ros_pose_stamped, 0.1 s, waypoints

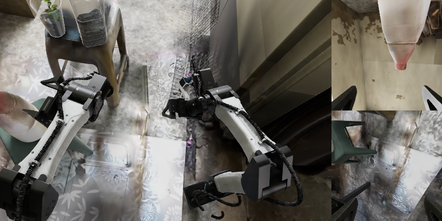R 297 -221 452, 21 44 -87, -10 -88 -47, 93. L 408 200 579, 56 79 -26, -81 58 1, 93. Camera 44 26 1244, 32 -25 -91, -30 -94 16
right_pose: {position: {x: 0.2966, y: -0.2213, z: 0.4516}, orientation: {x: -0.965, y: 0.072, z: -0.092, w: 0.234}}
right_gripper: {position: 0.0926}
left_pose: {position: {x: 0.4077, y: 0.1998, z: 0.5793}, orientation: {x: -0.360, y: 0.709, z: 0.282, w: 0.538}}
left_gripper: {position: 0.0934}

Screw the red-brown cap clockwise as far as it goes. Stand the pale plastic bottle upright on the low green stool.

right_pose: {position: {x: 0.2962, y: -0.2219, z: 0.4521}, orientation: {x: -0.966, y: 0.074, z: -0.092, w: 0.232}}
right_gripper: {position: 0.0940}
left_pose: {position: {x: 0.3940, y: 0.1933, z: 0.5847}, orientation: {x: -0.363, y: 0.731, z: 0.264, w: 0.514}}
left_gripper: {position: 0.0940}
